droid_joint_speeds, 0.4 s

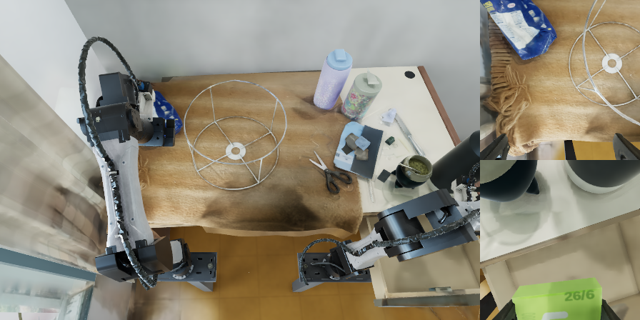R joints -77 92 67 -52 -18 -58, 126 -538 103, 35 -13 -93, -29 -96 2, 68. L joints 12 77 99 -83 7 12, 278 270 311, 49 -2 -87, -2 -100 0, 93. Camera -127 36 914, 48 2 -88, 1 -100 -2

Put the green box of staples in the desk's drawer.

[-0.28, 0.27, 0.00, 0.05, -0.02, -0.59, 0.31, 0.00, 0.00, 0.00, 0.00, 0.00, 0.00, 0.00]
